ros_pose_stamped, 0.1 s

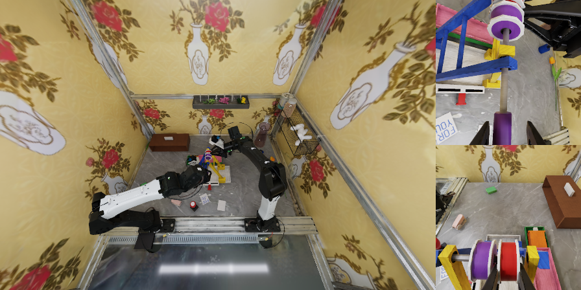R 349 -14 258, -1 90 -44, 100 1 0, 20. L 202 9 256, 62 -44 -65, 2 -82 57, 37. Camera -134 -53 893, 65 0 -76, 0 -100 -1
right_pose: {position: {x: 0.3492, y: -0.0136, z: 0.2576}, orientation: {x: -0.597, y: -0.604, z: -0.370, w: 0.377}}
right_gripper: {position: 0.0196}
left_pose: {position: {x: 0.2023, y: 0.0085, z: 0.2562}, orientation: {x: 0.902, y: 0.105, z: 0.309, w: 0.281}}
left_gripper: {position: 0.0372}

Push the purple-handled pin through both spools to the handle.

right_pose: {position: {x: 0.3495, y: -0.0137, z: 0.2575}, orientation: {x: -0.598, y: -0.604, z: -0.370, w: 0.376}}
right_gripper: {position: 0.0000}
left_pose: {position: {x: 0.2022, y: 0.0083, z: 0.2561}, orientation: {x: 0.902, y: 0.104, z: 0.309, w: 0.282}}
left_gripper: {position: 0.0333}
